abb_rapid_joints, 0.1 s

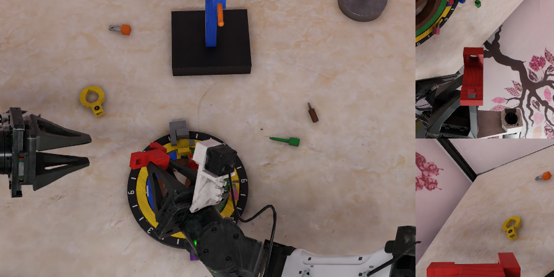R joints 71 100 34 57 35 41, 230 64 162, 81 57 -13, 41 -71 -58, 25. L joints 5 73 52 -55 66 -54, 239 173 211, 18 -90 -39, 68 -17 71, 29. Camera -6 -1 845, 39 0 -92, 0 -100 0
T_ROB_R: MoveAbsJ [71.5,99.7,33.8,56.7,34.8,41.0], vmax, fine, tool0;
T_ROB_R: g_MoveTo 25.2;
T_ROB_L: MoveAbsJ [4.8,73.4,51.6,-55.1,66.3,-53.9], vmax, fine, tool0;
T_ROB_L: g_MoveTo 28.5;

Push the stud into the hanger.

T_ROB_R: MoveAbsJ [69.9,93.3,31.0,46.8,31.4,40.8], vmax, fine, tool0;
T_ROB_R: g_MoveTo 14.7;
T_ROB_L: g_MoveTo 29.1;
